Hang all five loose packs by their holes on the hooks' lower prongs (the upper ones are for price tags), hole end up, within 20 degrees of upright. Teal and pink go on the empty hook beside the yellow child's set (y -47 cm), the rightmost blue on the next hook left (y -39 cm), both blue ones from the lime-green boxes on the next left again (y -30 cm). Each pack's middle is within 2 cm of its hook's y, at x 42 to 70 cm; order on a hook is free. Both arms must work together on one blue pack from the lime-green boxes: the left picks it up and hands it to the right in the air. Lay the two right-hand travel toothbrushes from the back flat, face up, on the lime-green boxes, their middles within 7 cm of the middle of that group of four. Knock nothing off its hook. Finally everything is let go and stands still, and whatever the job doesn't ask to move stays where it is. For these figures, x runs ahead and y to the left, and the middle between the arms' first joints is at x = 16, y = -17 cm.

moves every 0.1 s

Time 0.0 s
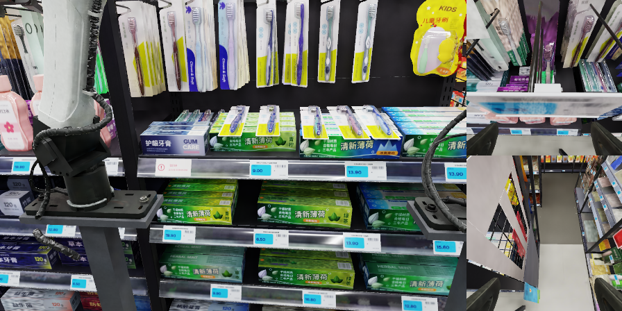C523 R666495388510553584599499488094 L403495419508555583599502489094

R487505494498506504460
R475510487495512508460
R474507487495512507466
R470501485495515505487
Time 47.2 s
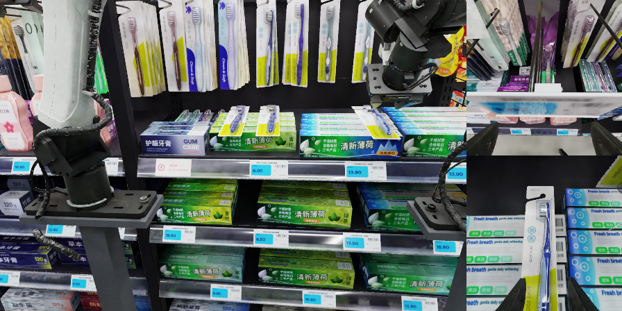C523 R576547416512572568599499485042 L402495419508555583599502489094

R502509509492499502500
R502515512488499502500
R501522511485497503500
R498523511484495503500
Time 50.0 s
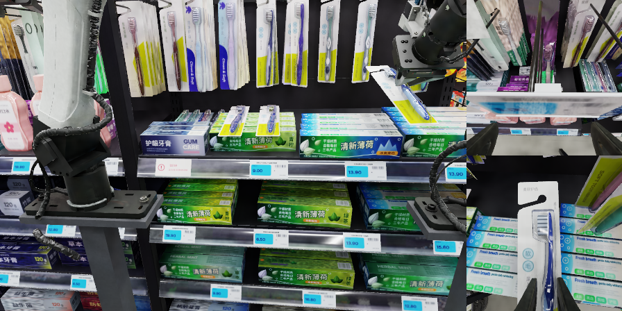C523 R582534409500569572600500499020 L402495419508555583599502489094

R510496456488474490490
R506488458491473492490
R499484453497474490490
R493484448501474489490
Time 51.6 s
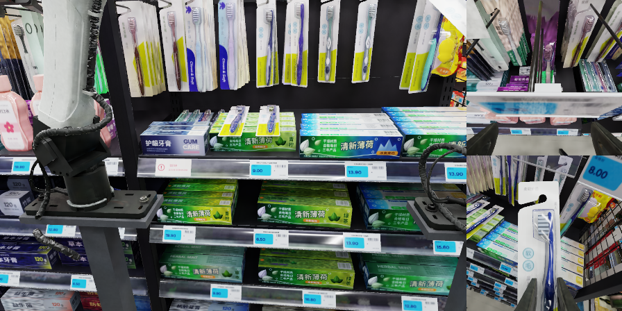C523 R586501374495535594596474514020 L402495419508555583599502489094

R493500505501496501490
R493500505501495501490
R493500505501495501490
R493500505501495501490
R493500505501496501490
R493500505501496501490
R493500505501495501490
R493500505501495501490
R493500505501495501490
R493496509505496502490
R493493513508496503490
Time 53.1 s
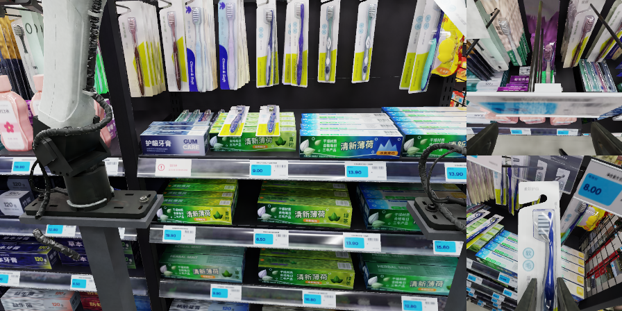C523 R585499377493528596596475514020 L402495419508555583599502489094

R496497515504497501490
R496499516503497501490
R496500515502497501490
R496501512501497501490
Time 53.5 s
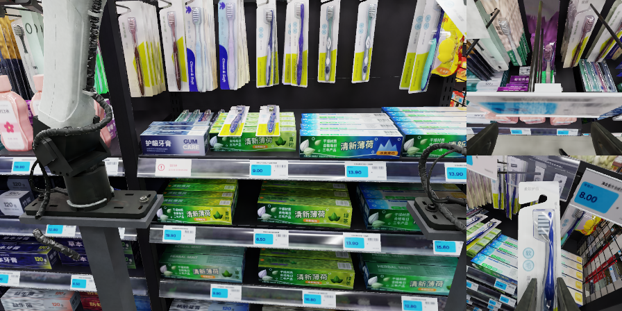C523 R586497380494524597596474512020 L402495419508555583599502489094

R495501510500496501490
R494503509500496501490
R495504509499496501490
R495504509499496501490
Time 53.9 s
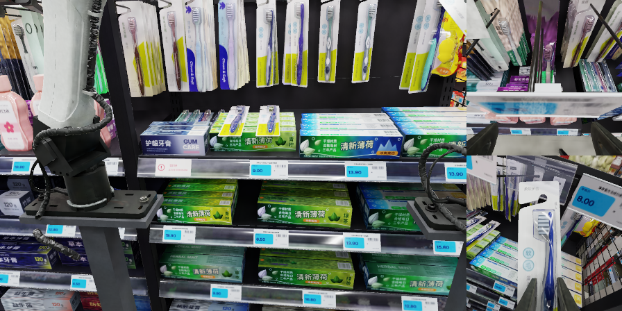C523 R586497380494523597596474512020 L402495419508555583599502489094

R494505508499496501490
R495505508499496501490
R495505508498496501490
R495505508499496501490
R495505508498497501490
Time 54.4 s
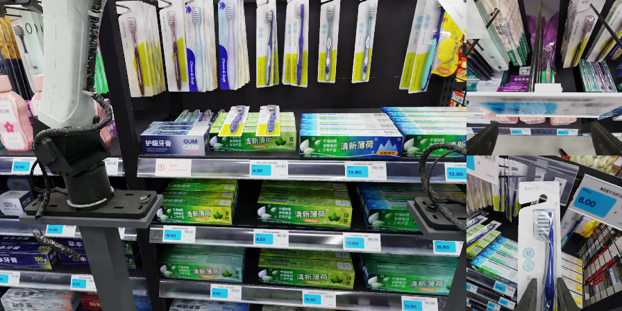C523 R585497380493523597596474513020 L402495419508555583599502489094

R495505508498497501490
R495505508498497501490
R494505508498496501490
R494505508498495501490
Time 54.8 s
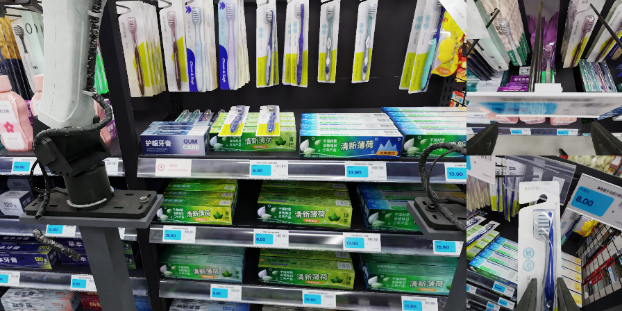C523 R586497380495523597596474511020 L402495419508555583599502489094

R494505508498495501490
R494505508498496501490
R495505508499497501490
R495505508498497501490
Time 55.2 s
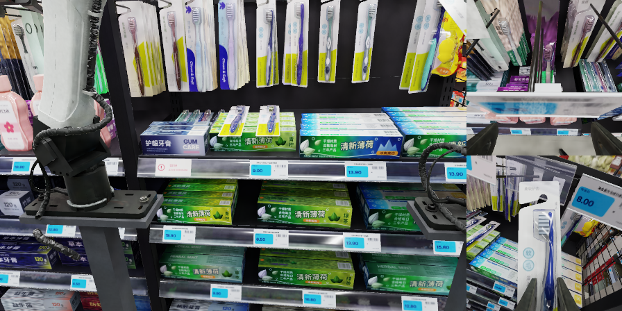C523 R586497380495523597596474511020 L402495419508555583599502489094

R494505508498496501490
R494505508498495501490
R494505508498495501490
R495505508498496501490
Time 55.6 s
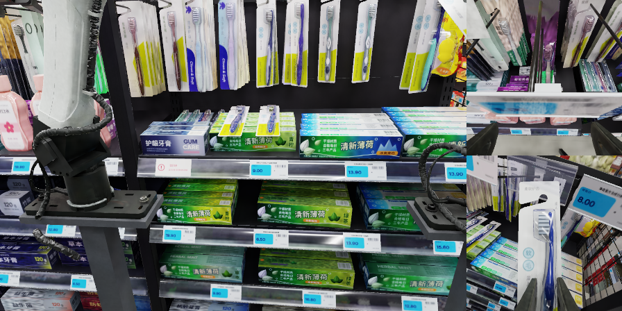C523 R585497380494523597596474512020 L402495419508555583599502489094

R495505508498496501490
R495505508498496501490
R496505508498497501490
R496504509499495495490
R496503511499494488490
R496502511499494489490
R496503510499495491490
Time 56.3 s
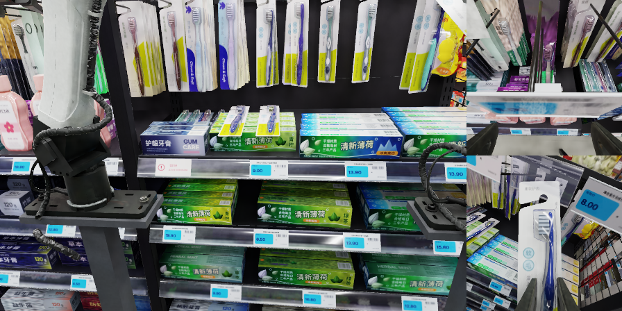C523 R586497380494524597594468514020 L402495419508555583599502489094

R496503509499495495490
R495502508500495497490
R495502508500495498490
R495503508499496498490
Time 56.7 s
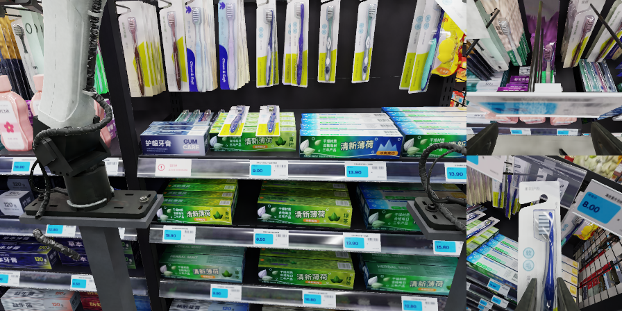C523 R585496381493523597593467515020 L402495419508555583599502489094

R496503507499496498490
R496503507499496498490
R496504507499496498490
R497504508499497498490
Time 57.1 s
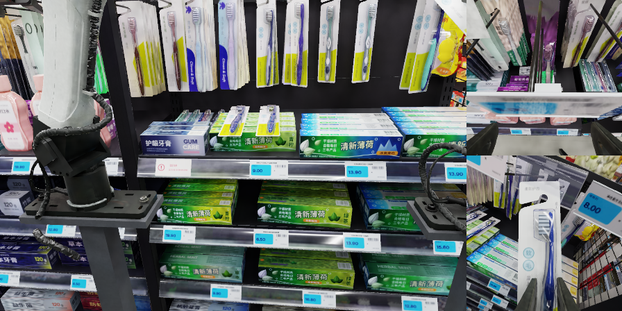C523 R585496381493523597593466515020 L402495419508555583599502489094

R497504508499497498490
R497504508499497498490
R497504507499497498490
R497505510499497499490
R498506513
R498507516499498500490
R498508518
R498507519
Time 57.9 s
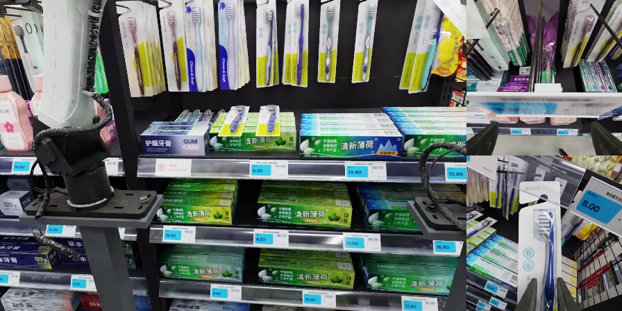C523 R586497383495523597593467512020 L402495419508555583599502489094

R496506519499495500490
R494507518498494500490
R496509518498495500490
R497509517498496500490
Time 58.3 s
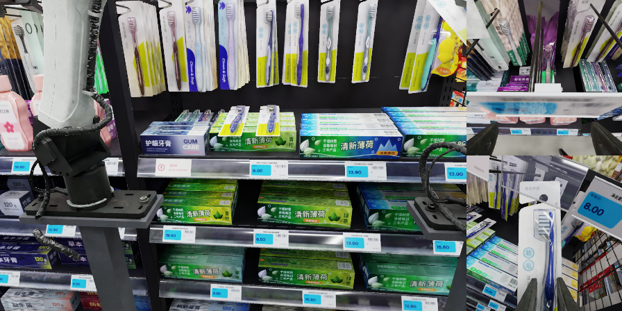C523 R586498386494523597593467513020 L402495419508555583599502489094

R496507516499496499490
R496506514499496499490
R495505512499495499490
R495505510499495499490
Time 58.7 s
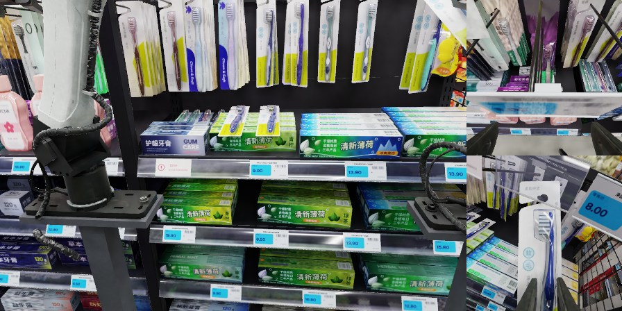C523 R586498387494524597594467513020 L402495419508555583599502489094

R495505509499496499490
R495505508499496499490
R495506508499496499490
R496505507499496499490
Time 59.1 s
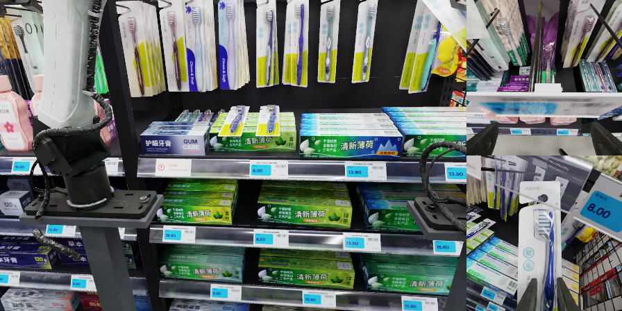C523 R586498388494524597593467514020 L402495419508555583599502489094

R495504505499496499490
R496504505499496499490
R496504505499497499490
R496504505499497500490
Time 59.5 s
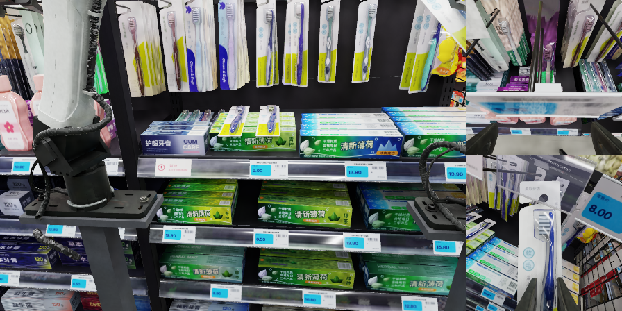C523 R586498388493523597593467515020 L402495419508555583599502489094

R496504505499497500490
R496504505499497500490
R496505505499497499490
R497505505499497499490
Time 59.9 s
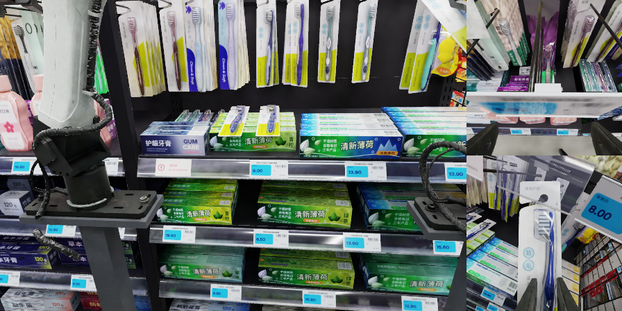C523 R586498388493523597593467515020 L402495419508555583599502489094

R497505505499497499490
R497505504499497500490
R496505504499497500490
R497504504
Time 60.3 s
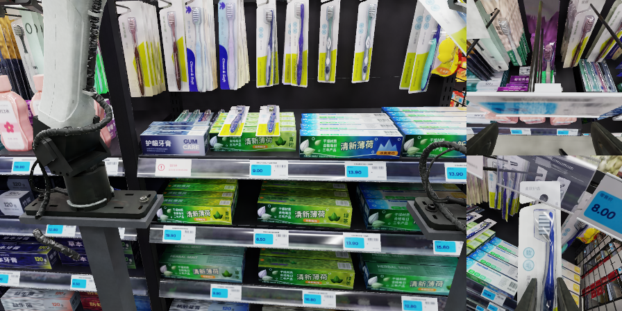C523 R586499389492524597593467515020 L402495419508555583599502489094

R497503503
R498503503
R498503503
R498503503
R499506508502499503490 L507504491496493500460
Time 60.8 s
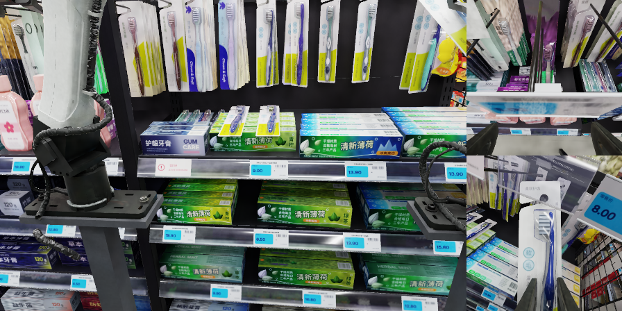C523 R586499389492523597593467515020 L403495419507556583599502490085

R500509512506500507490 L515508482493485499460
R501510518508500507490 L523512474491478499466
R501507519510501507490 L525513470490475500487
R502506522510501505490 L523516471491473500493
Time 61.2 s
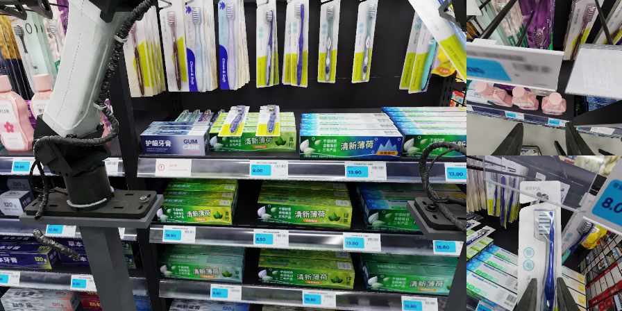C523 R586502395490516598594470514020 L412497412494561579600503506043

R504506523511502503490 L520520471492472498500
R504504517509502502490 L510518478494477498500
R503504516511501501490 L509517479497480499500
R504504517512501501490 L511518480499482499500
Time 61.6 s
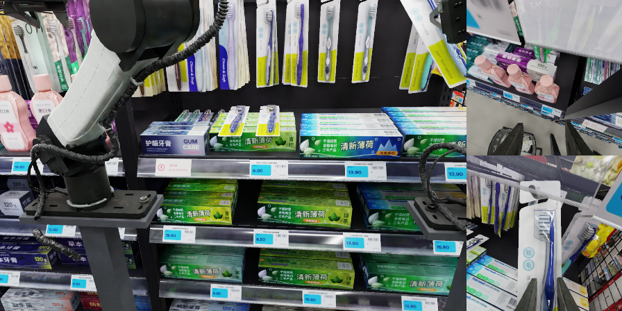C523 R586504401491506599595469511020 L422501405481564574598503522042

R503503515511501501490 L511518483499486500500
R503504517513501501490 L513514485502491502500
R503504520515500500490 L511515488503495503500
R504502515512501501490 L513517492504501503500
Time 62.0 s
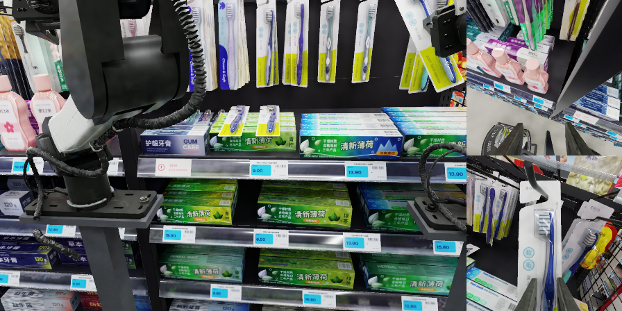C523 R587506407490493599594467507020 L431508400483564575598502521042

R503499508507501501490 L514514496506507504500
R501498503503500501523 L514512500506511504500
R501498501502500502523 L516512503506514504500
R501512502494500503517 L519510506507518503500
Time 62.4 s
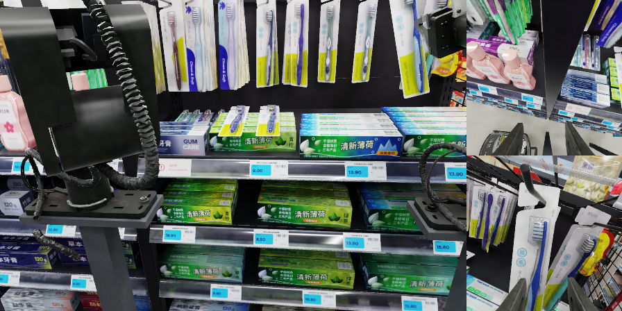C523 R587505408490488599594466505041 L438515398493563578600502507042

R501526503487500503500 L522509508507521502500
R501527503487500503500 L525508510508523502500
R501523502489500503500 L526508512508523501500
R501515501492500503500 L526509512507524500500
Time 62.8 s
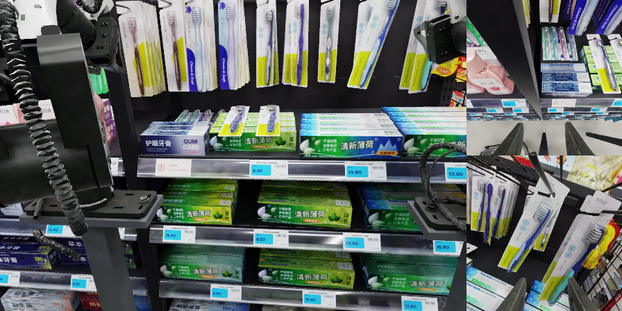C523 R588509409491494599594467507042 L447521398513562577599499484042

R500511500494500503500 L518502512507517501500
R500509500495500502500 L511496511507508503500
R500508500495500502500 L515498512507508503500
R500507500496500502500 L521506515504507502500
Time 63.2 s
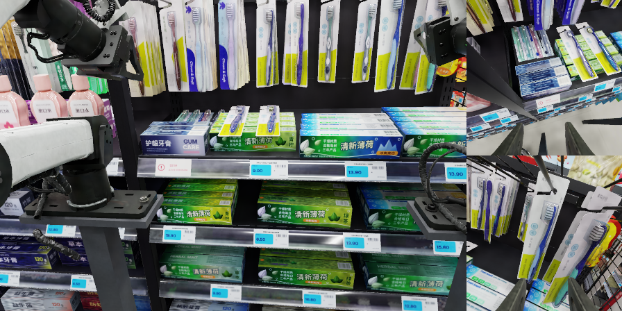C523 R588510409491496600594468507042 L457525397535564568589499455042

R500507500496500502500 L521512521503500500500
R500507500496500502500 L513510532504483499500
R500507500496500502500 L513509538504476498500
R500507500496500502500 L514503532506481496500
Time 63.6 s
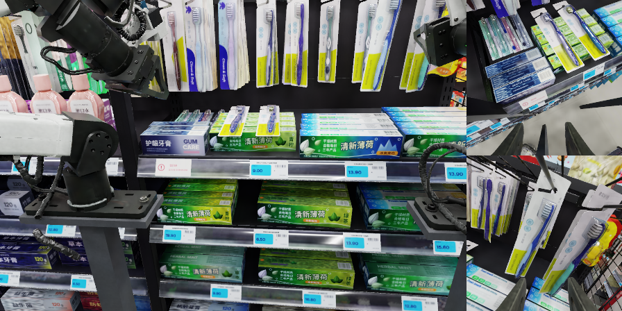C523 R588510409491497600594468508042 L466533398537570561585500448042

R500506500496500502500 L519503529508482495500
R500503500497500502500 L525503528510482494500
L529505523509485495500
R500498500 L531507523511483495500
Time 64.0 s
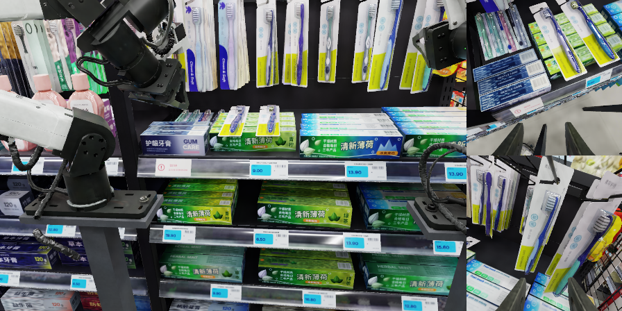C523 R588513409491500600595469509042 L473539402530571563589504454042

R500496499 L533505523515480493500
R500495499 L528501521515482492500
R500495499 L528502520517481490500
R500495499 L528501519520481487500
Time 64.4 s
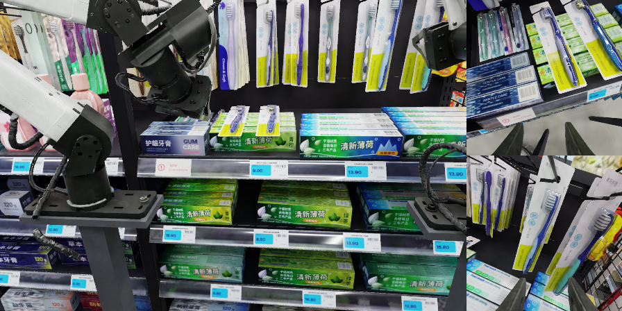C523 R588513409491501600595470509042 L482545405521568571593509464042

R500494499 L523497516518484488500
R500494499 L522497515518485488500
R500494499 L518495514519485487500
R501494499 L519496512519487488500
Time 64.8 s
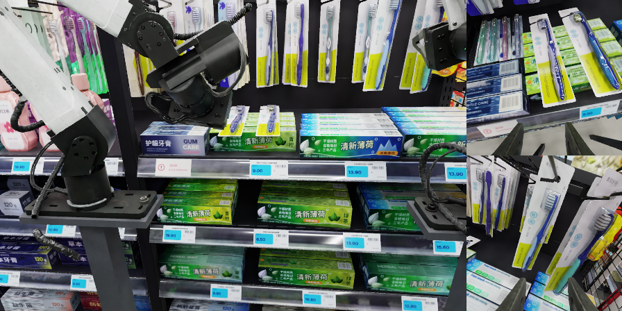C523 R588513409491501600595470509042 L490549406517559579596509473042

R501494499 L512495511516488490500
R500494499 L509493510515489490500
R499494499 L508491509515491490500
R500494499 L509492508514492491500
